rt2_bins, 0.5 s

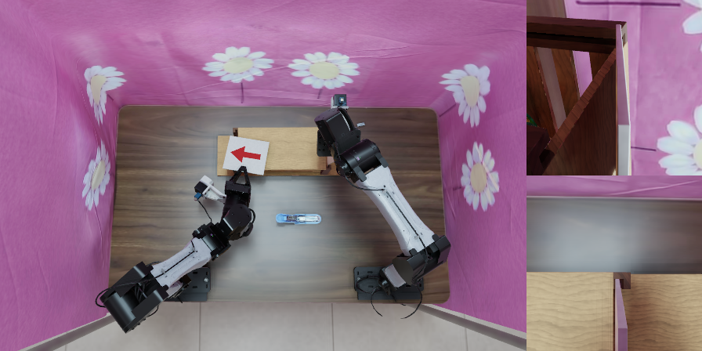R 380 -126 224, 49 0 -87, 0 -100 0, 3. L 301 111 138, 93 -18 -32, 31 -6 95, 3. Camera 82 57 1314, 17 0 -99, 0 -100 0

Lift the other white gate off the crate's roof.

0 128 128 128 128 128 128 255 128 129 128 127 128 129 254
